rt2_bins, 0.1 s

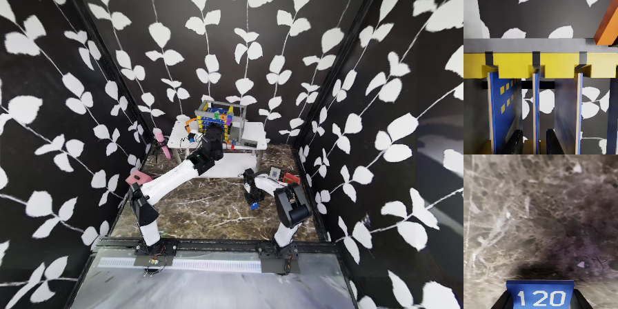R 239 -196 23, -10 -4 -99, 39 -92 0, 49. L 444 30 438, 99 14 0, -1 1 100, 20. Camera -125 -57 908, 64 0 -77, 2 -100 2

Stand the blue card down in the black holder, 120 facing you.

0 128 128 130 128 128 128 236 128 127 128 128 128 128 198
